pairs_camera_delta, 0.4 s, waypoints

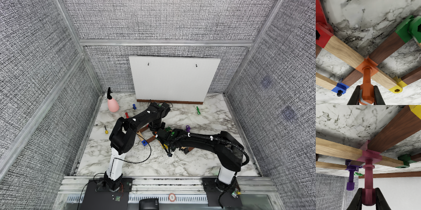R 131 207 867, 29 1 96, -90 -34 28, 19. L -9 187 895, -2 68 73, 97 20 -16, 19. Camera 886, 0 -64 -77

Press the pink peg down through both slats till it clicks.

R: position x=+0 y=+8 z=+10 rotation rx=+0.0 ry=-0.2 rz=+0.1 grip=-14 | L: position x=+0 y=+0 z=+0 grip=-14
